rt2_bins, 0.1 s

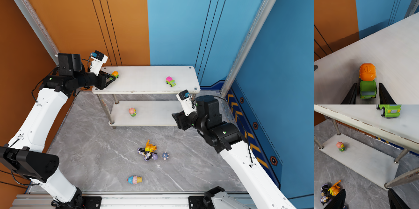R 317 -163 298, 74 39 -55, 50 -86 6, 66. L 478 162 368, 70 -55 -46, -61 -79 2, 34. Camera -54 -63 796, 64 0 -77, 0 -100 -1

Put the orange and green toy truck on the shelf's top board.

0 121 134 119 120 135 136 78 128 128 128 128 128 128 109
